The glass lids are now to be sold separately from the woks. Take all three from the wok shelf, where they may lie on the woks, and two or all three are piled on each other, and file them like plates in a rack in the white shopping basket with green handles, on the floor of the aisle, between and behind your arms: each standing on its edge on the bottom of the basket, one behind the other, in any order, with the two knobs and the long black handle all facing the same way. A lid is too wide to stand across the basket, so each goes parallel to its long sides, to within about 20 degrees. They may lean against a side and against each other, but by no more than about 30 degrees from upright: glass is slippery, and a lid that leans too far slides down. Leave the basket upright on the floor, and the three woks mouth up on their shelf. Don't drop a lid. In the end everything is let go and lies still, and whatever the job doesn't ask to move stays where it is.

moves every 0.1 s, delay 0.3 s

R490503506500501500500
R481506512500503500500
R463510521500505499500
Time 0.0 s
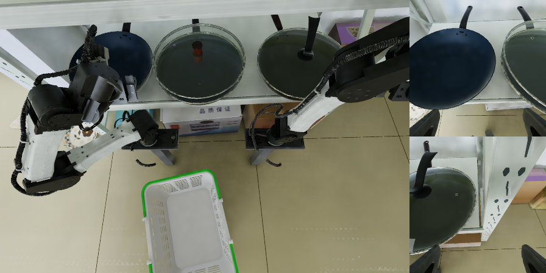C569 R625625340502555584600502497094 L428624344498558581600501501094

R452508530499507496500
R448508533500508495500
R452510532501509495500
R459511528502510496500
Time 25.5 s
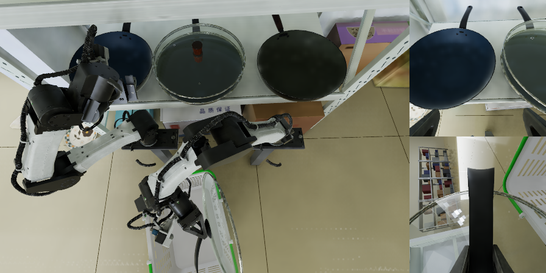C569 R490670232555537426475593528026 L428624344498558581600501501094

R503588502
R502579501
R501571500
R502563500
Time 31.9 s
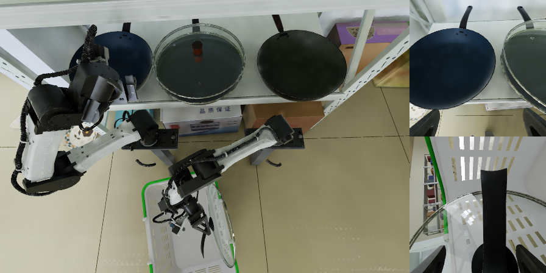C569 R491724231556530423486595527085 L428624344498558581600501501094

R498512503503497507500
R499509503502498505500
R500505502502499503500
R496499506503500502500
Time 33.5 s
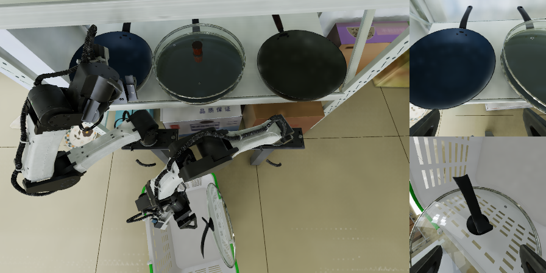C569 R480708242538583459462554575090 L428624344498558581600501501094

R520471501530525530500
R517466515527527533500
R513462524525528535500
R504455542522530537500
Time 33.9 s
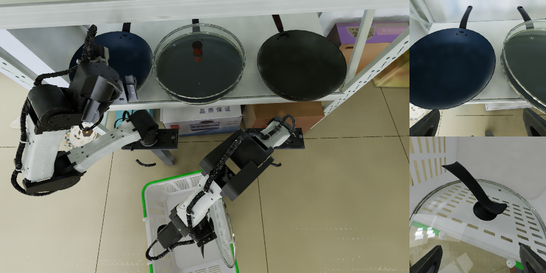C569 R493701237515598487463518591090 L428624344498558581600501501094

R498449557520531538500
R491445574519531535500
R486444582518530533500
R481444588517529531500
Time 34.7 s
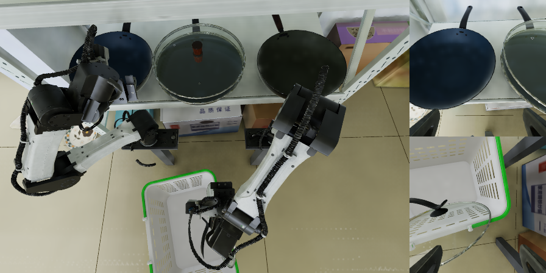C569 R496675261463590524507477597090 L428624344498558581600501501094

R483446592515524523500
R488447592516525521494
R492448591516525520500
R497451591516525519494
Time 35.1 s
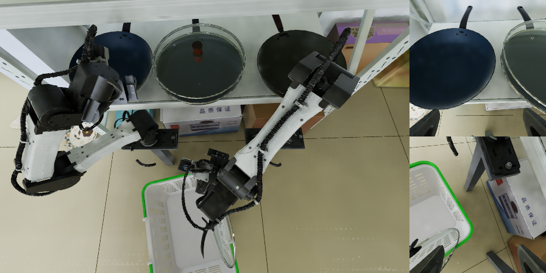C569 R487658290452576544541475587083 L428624344498558581600501501094

R501453591516526518500
R503455590516527518495
R502457588515528519500
R504460587515529520494
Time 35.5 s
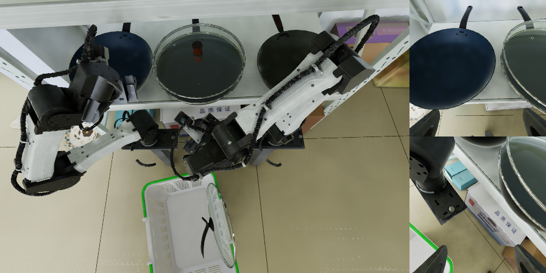C569 R484645314454564562566478572077 L428624344498558581600501501094

R506462586514529521500
R507466576513526520494
R507469567512523519500
R505474551510518516500
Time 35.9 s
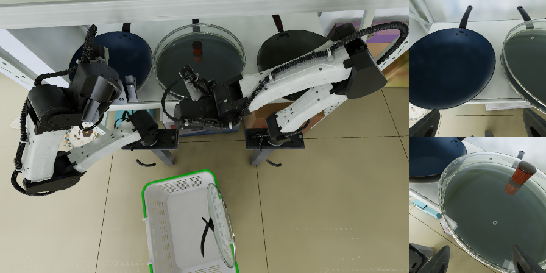C569 R486634346471549582590485541070 L428624344498558581600501501094

R505479542509515513500
R502485525507509509500
R500490514506506506500
R499492507505504505500
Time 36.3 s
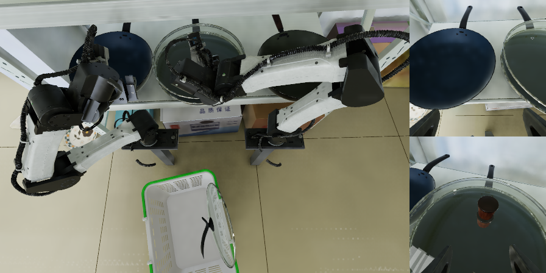C569 R488629363481541589597495523066 L428624344498558581600501501094

R501494506505504504500
R502495505504504503500
R503496505504504502500
R503497504503504502500
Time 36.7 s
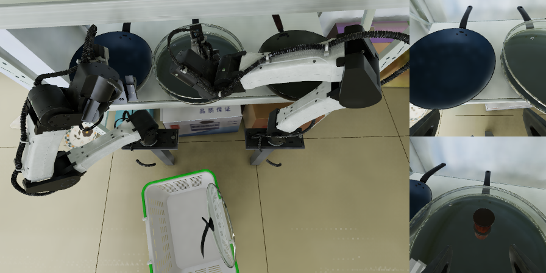C569 R488627367482538591598499519066 L428624344498558581600501501094

R503499503502503501500
R502500502
R502501501
hold
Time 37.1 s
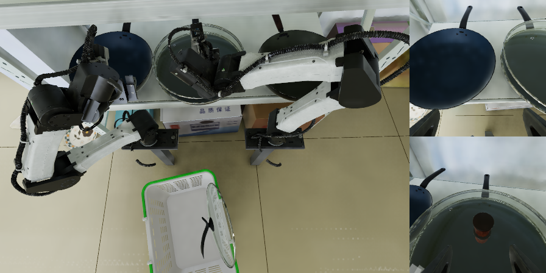C569 R488625368484535592599500517066 L428624344498558581600501501094

hold
hold
hold
R498507511
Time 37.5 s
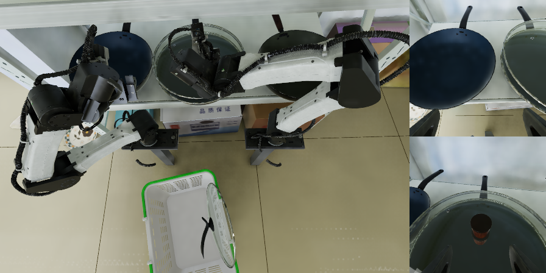C569 R488625368485535593599500516066 L428624344498558581600501501094

R497513523
R495520534
R488521537499496500500
R483517534500494502500
R481512530500492503500
R482507522501492503487
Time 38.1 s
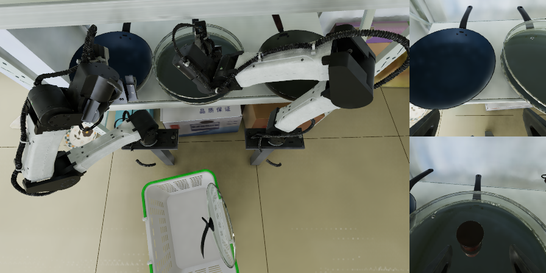C569 R491631376491535593599498510066 L428624344498558581600501501094

R483504515500492503487
R486504507499493501493
R489504502499494500500
R491504500498494499500
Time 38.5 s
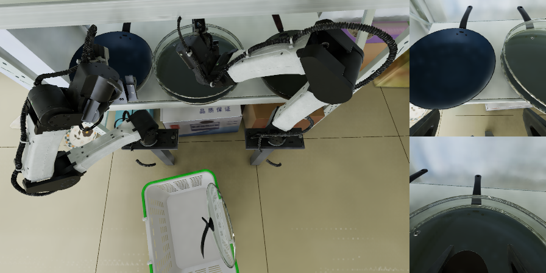C569 R489635386490534594599500510057 L428624344498558581600501501094

R491504499498494499500
R492505499498495499500
R492504498498495499500
R493504498498496499500
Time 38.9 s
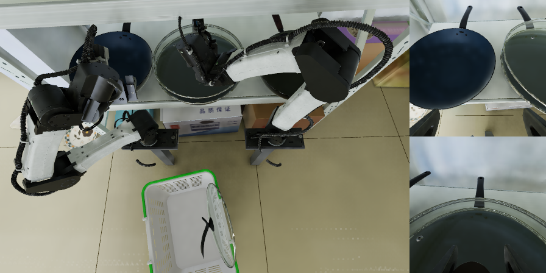C569 R488635388489533594599501512054 L428624344498558581600501501094

R495504498498497499500
R497504499499497499500
R498504499
R499503499
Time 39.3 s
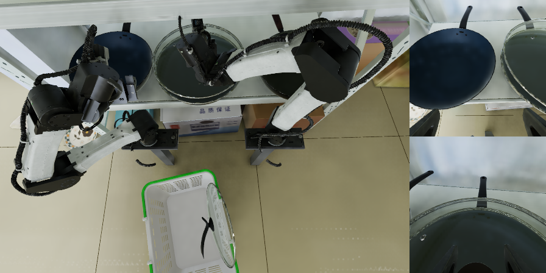C569 R487635388486534593599502514054 L428624344498558581600501501094

R501503499
R502503499
R502503499
R502503499
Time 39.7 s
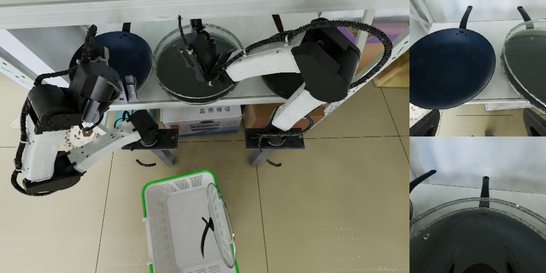C569 R486635388484534593599502516054 L428624344498558581600501501094

R502503499
R502503499
R501503499
R502503499
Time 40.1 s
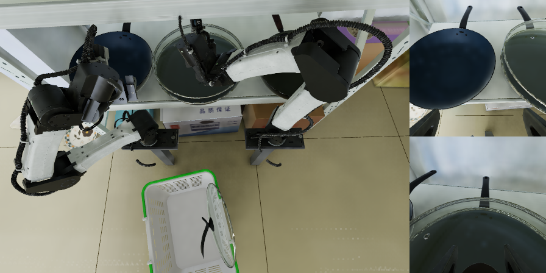C569 R486635388484534593599502516054 L428624344498558581600501501094

R501503499
R501503499
R501503499
R501503499
R501503499
R501503499
R501503499499500499460
R501503499499500499460
R502502500499501498466
R502503500499501498469
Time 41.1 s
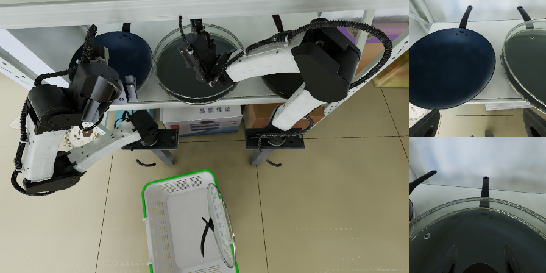C569 R486635388484533593599502516044 L428624344498558581600501501094

R502502500499501498469
R502502500499501498469
R502488499
R502474498
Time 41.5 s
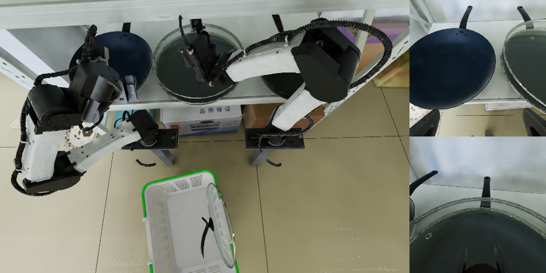C569 R486635388483533593599503517032 L428624344498558581600501501094

R504468488
R506461478
R508460468503502504490
R508459462504503506490
R508461475505505508490
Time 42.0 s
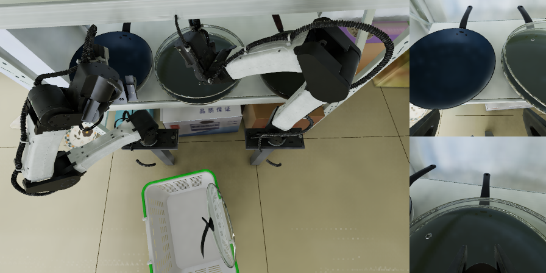C569 R486635386485538591598497518032 L428624344498558581600501501094

R509462490507507510490
R508462502507508511490
R507462505508508511490
R507462506508508511490
